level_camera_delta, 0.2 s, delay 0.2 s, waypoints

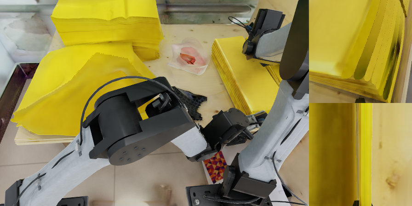R 453 390 543, 84 33 43, 35 -94 4, 7. L 303 520 342, 71 34 62, 44 48 -76, 0. Camera 545, 4 79 61, 100 -5 0

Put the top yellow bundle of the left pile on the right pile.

R501501501499500500493 L500500500500500499500
